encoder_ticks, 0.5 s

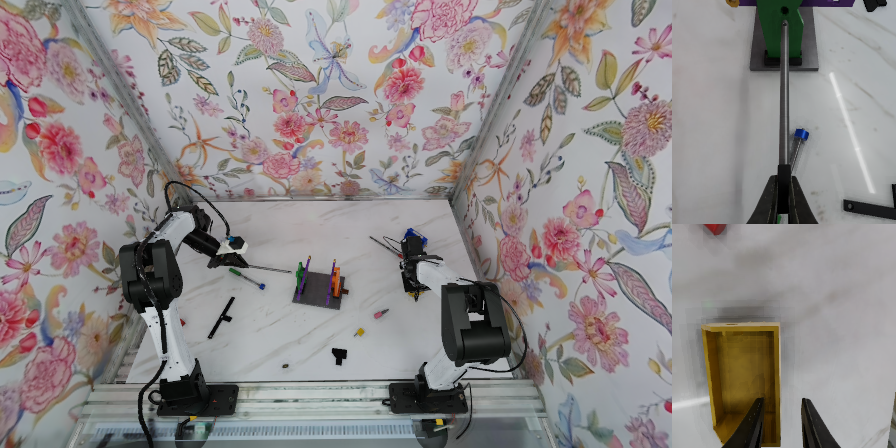R joints 3 94 50 -32 23 -2, 320 -350 49, 26 -37 -89, -1 -92 38, 28. L joints 8 125 99 -81 42 115, 370 243 103, -13 -69 -71, -98 18 0, 9. Camera -120 -61 901, 64 0 -77, -1 -100 0
2084,3113,2622,1686,2306,2024,28,2142,3467,3175,1121,2530,3353,9

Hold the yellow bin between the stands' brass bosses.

2082,3119,2620,1694,2299,2012,28,2142,3467,3175,1121,2530,3353,0
